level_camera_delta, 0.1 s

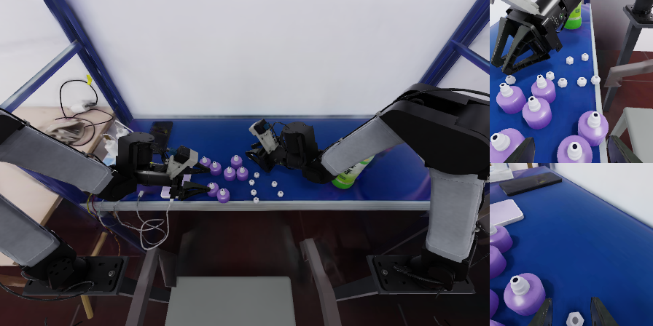R 19 507 433, -75 40 52, 57 -1 82, 33. L -110 483 307, 94 34 9, 9 1 -100, 60. Camera 550, 0 80 60, 100 1 0

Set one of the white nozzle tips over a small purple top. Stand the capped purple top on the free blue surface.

R502515502500500500499 L504511499500500500501
